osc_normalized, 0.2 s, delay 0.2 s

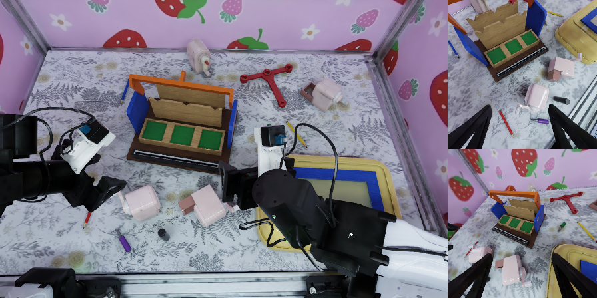R 227 -61 208, 80 37 -47, 28 -92 -26, 90. L 228 220 169, 42 -47 -78, -70 -71 4, 84. Camera 0 -3 696, 47 -3 -88, -2 -100 3

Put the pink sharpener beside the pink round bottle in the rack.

[-0.142, 0.073, -0.088, -0.006, -0.009, 0.057, -1.00, -0.059, -0.046, -0.067, -0.019, -0.028, -0.126, -0.75]
